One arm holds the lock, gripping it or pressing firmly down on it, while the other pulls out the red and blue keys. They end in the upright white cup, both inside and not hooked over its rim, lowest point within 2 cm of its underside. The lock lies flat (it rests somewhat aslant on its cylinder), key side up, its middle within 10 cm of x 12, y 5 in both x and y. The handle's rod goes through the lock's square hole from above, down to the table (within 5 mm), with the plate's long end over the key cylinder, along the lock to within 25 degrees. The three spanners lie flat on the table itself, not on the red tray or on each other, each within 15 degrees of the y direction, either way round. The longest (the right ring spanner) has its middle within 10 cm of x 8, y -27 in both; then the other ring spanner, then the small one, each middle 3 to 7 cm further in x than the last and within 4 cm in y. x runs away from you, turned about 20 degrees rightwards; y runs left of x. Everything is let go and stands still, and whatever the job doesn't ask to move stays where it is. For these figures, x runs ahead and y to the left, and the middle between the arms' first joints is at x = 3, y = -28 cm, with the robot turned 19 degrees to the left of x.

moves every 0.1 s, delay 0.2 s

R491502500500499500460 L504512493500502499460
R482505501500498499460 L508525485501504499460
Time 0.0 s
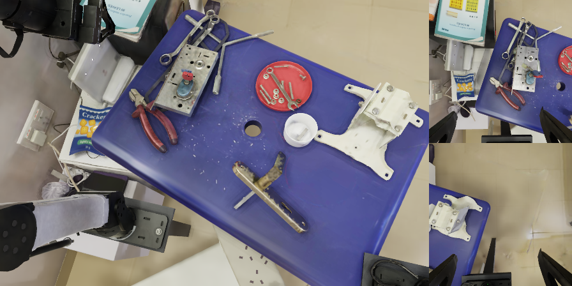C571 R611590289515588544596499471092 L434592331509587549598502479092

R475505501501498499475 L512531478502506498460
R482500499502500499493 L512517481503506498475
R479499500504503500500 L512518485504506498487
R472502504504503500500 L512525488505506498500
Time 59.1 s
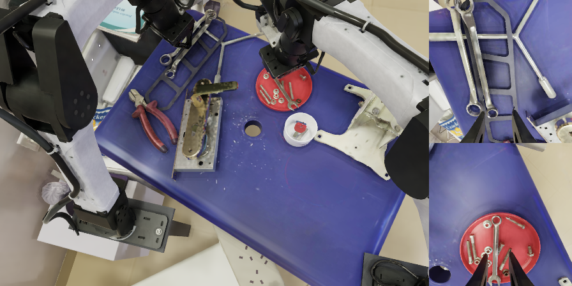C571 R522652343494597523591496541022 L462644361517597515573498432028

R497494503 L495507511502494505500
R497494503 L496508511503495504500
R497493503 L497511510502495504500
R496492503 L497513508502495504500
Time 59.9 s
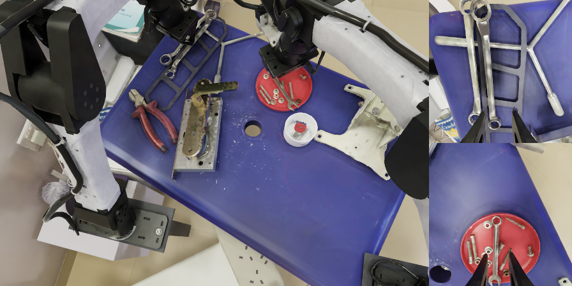C571 R521651343493597523591496541022 L463647365514597518579500439028

R498493501 L494510501499498505500
R498494501 L495509501499498505500
R499494501 L495509501499498505500
R499494501 L495508501499498504500
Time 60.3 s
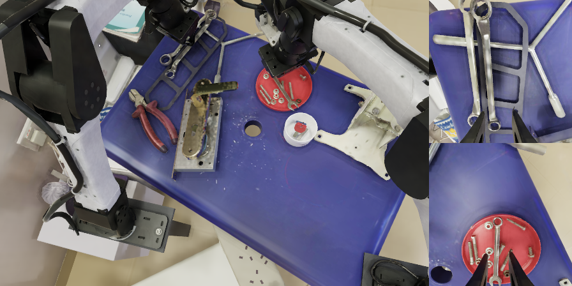C571 R521651343492597523591497541022 L463648365513597518580500440028

R500494500 L497504501
R500496500 L498501501
hold
hold
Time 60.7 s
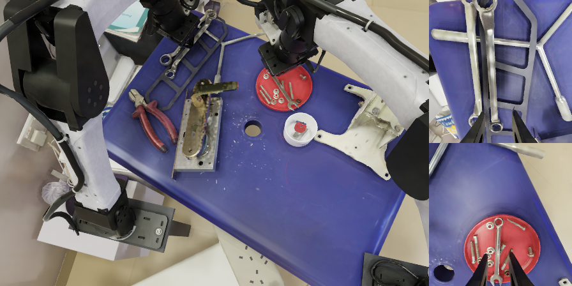C571 R520650344491597524591498541022 L461650365510598517580503441028

hold
hold
R500516495498501498506 L498502508502498499495
R501530490498503496506 L495504516503495499495
R501541485496504493500 L492506521503494499500
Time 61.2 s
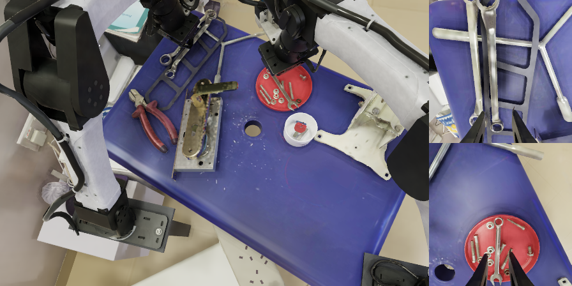C571 R520650344491596525591498541023 L461650365509598517581503441027

R501537487497503494500 L491517512501495499500
R498530494500502496500 L491525505500496499500
R498523495499501497500 L490521498499497500500
R500515494499500496500 L490519495497497500500
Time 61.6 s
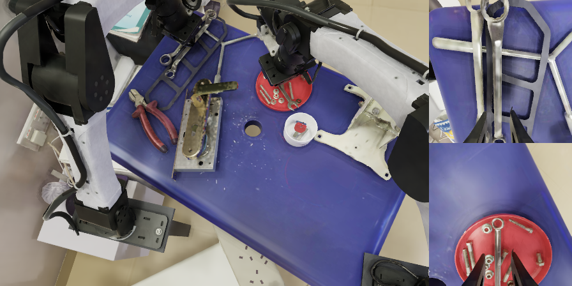C571 R521660342493597524593497538027 L462655369510597521582504443024

R499511495499500497500 L491512499
R499511495499500497500 L492508500500498500494
R499510496499500497500 L492507499499498500494
R499509496499499497500 L492505499499498500489
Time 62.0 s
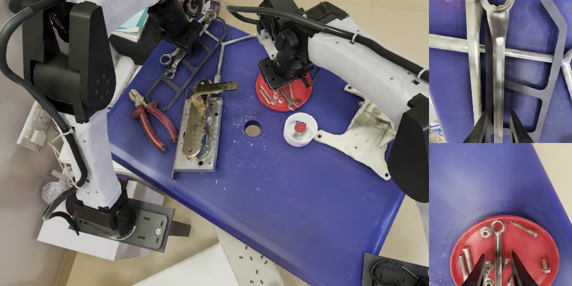C571 R521661342494597524593497537027 L462659368509598519583503444022

R499508497 L492504500499498500490
R499508498 L492504499499498500492
R500508499 L492503499499498500493
R501507499 L494492504502498499495
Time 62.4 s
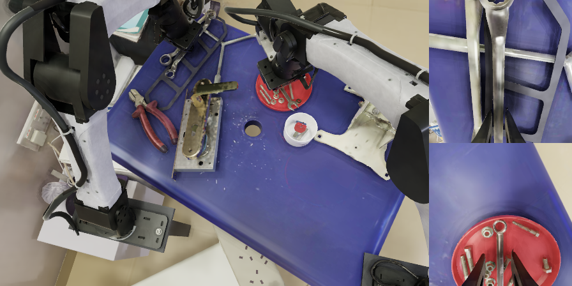C571 R521661341495597524593496537027 L461660368509598519583504444013

R501507499 L495480509505498498504
R500507500 L496474510506499498500
R500507500499500499500 L497468511507499498500
R500506501 L498459512508500498500
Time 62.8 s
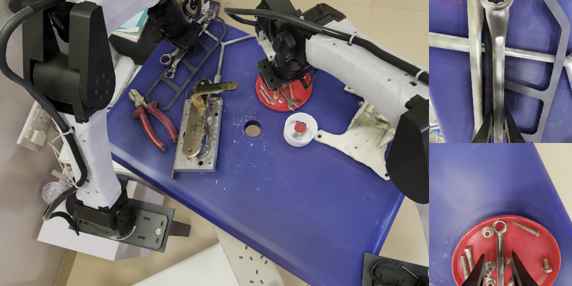C571 R521661341495597524593496537027 L461660368509598519583503445013

R500505501 L499450513509500498500
R500505501 L504440508509502497500
R499504501 L509432503509504496500
R499502500 L513428499510506495500
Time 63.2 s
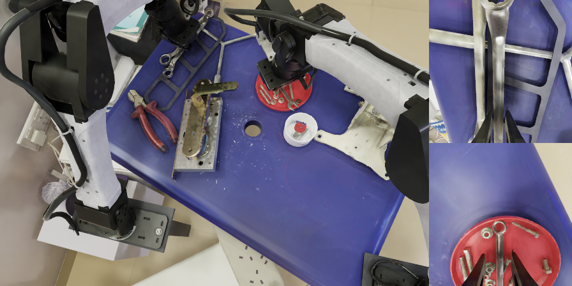C571 R521662342495597524593495537027 L460656368509598517584502445013

R499497501 L514433489509509495500
R499497502501500502500 L514440478507511495500
R499497502 L515446470505514496500
R499498500 L514457476505512496500
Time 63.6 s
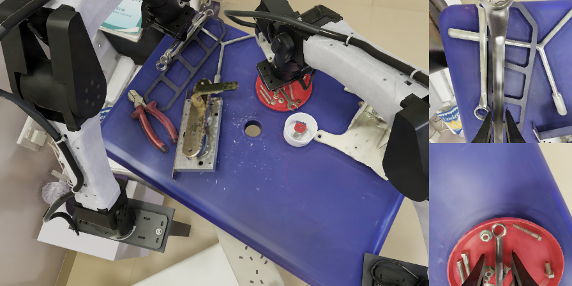C571 R521663342496597523593495537027 L460642364510598518582502443013

R500497501 L512462473504513497500
R500497501 L510463468503514497500
R500497501 L511459462503516497500
R500497501 L511461472506514497500
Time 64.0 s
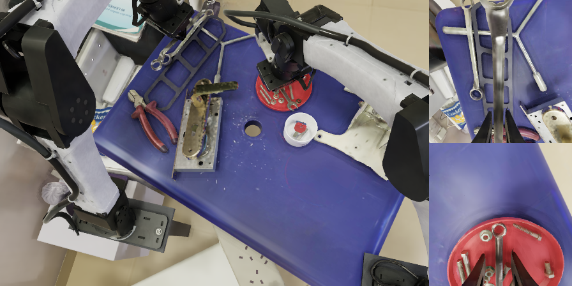C571 R521663342496597523593495537027 L462634357512598517577501436013

R500497501 L512463470506515497500
R500497501 L513468464504517497500
R500497500 L513467457503518498500
R500497500 L512470467504516497500
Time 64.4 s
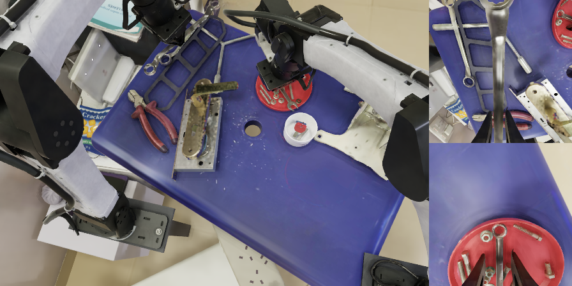C571 R521663342495597524593495537027 L463626347514598515568501426013

R500497501 L514473466504516496500
R500497501 L515477461503517497500
R500497501 L517478454502520497500
R499497501 L514478464503516496500
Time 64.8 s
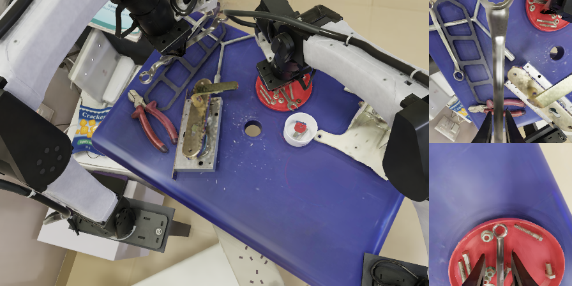C571 R521663342495597523593496537027 L466621338515598513558502419013

R499497501 L513481465503516496500
R500496501 L515485460503518497500
R500496502 L518486453502520497500
R499496502 L513486465503515497500
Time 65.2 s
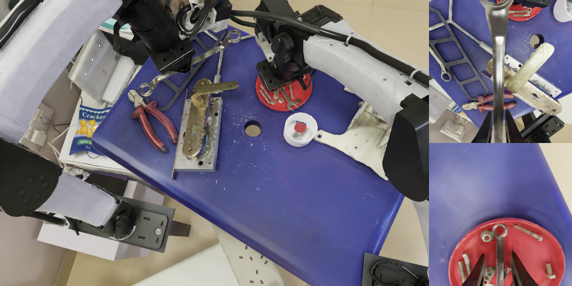C571 R521663342495597523593496537027 L470618327517598510543501410013

R499496502 L512488466503515498500
R499497502501500501500 L512492461503517499500
R500498501 L512492458503519500500
L513492458504519499500
